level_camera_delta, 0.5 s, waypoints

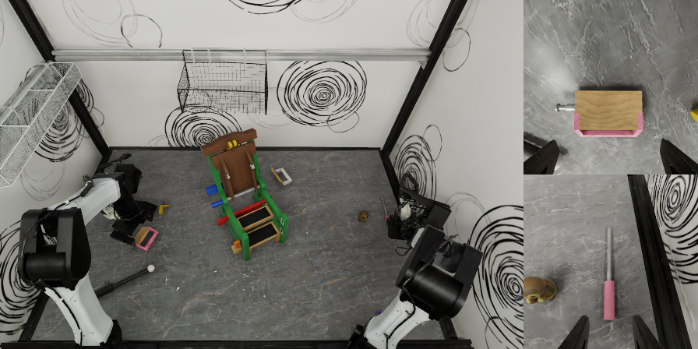R 442 840 503, 4 70 71, 100 0 -6, 38. L -371 840 465, -1 100 1, 35 0 94, 92. Camera 897, 1 77 64, 100 -1 0

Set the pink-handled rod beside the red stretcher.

R497517496495500501501 L500500500500500500501
